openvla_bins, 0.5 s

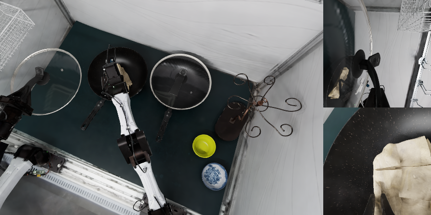R -269 -143 944, -47 -29 83, 88 -15 45, 9. L -513 -70 701, 18 -88 45, -1 -46 -89, 5. Camera 939, 0 -30 -95

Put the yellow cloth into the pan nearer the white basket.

122 131 138 126 123 130 0 128 128 128 128 128 128 0
